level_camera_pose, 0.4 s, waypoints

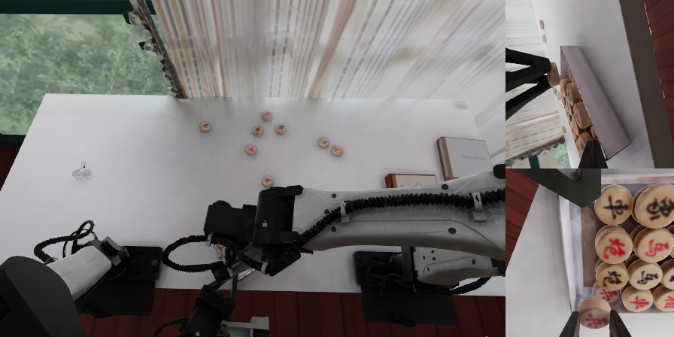R 26 565 72, -1 100 0, -52 -1 85, 24. L -48 586 18, 43 44 79, -22 90 -38, 0. Camera 614, -1 91 41, 100 1 0
R506641268499600500448499585024 L488646254543544579478590462000

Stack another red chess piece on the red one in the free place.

R507644268500600500448499585018 L487647254541546579477589460000
